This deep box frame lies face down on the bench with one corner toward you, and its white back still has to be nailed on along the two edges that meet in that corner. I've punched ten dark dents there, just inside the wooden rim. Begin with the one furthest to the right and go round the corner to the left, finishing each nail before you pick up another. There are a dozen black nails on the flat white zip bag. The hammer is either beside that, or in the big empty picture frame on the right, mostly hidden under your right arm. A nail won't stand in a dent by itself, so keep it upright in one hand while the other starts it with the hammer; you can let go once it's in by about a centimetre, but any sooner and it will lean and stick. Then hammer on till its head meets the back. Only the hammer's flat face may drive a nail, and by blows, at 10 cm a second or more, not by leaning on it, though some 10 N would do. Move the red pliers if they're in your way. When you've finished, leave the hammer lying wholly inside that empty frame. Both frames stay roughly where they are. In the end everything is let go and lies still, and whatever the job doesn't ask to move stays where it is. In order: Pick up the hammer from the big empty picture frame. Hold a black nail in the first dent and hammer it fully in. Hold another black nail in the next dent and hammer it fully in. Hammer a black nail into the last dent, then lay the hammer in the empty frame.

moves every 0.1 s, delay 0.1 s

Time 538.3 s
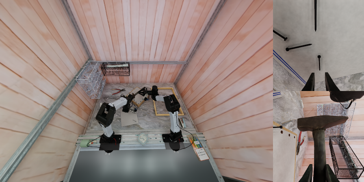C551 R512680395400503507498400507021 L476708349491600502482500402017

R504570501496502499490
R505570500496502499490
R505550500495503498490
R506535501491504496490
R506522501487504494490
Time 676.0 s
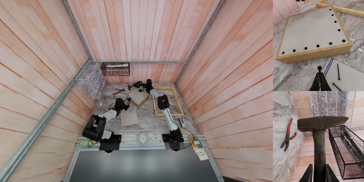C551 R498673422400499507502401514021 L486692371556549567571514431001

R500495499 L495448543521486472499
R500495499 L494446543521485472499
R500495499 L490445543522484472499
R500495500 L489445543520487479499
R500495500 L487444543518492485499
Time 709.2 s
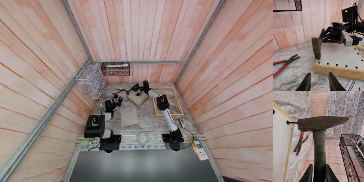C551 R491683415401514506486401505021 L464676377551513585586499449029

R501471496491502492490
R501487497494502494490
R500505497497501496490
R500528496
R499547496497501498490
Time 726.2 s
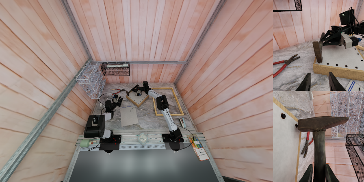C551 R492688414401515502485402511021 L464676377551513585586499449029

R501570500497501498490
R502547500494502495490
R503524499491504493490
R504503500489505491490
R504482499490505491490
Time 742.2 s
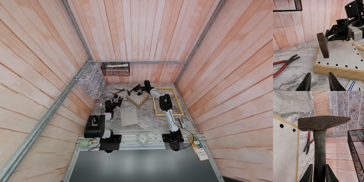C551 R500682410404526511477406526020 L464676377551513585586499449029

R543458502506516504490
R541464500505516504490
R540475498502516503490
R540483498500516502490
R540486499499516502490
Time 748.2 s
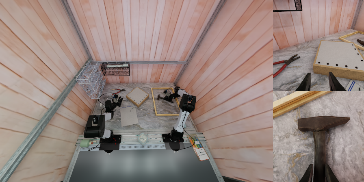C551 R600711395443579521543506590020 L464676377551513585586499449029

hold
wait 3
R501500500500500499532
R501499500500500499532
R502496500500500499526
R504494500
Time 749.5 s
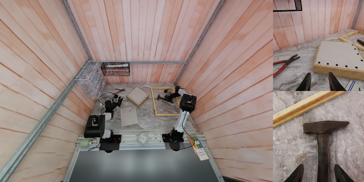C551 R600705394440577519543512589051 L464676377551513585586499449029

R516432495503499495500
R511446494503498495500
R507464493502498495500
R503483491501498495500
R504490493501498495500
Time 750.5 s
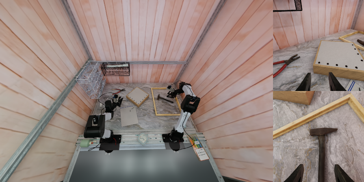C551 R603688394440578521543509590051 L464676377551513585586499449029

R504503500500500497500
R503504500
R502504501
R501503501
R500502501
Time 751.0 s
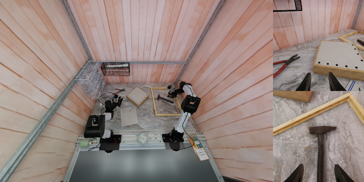C551 R604687393443579521543507590051 L464676377551513585586499449029

R500502501
R500502501
hold
hold
hold
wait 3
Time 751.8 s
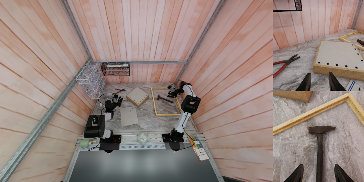C551 R604687394443579522543506590051 L464676377551513585586499449029

hold
hold
hold
hold
hold
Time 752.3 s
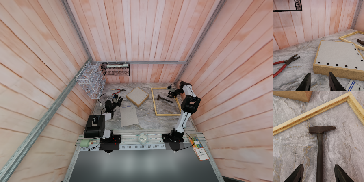C551 R604687393443580521543506590051 L464676377551513585586499449029

hold
hold
hold
hold
hold
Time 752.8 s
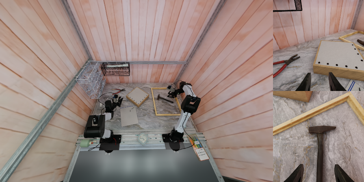C551 R604688393443580521543506590051 L464676377551513585586499449029

done
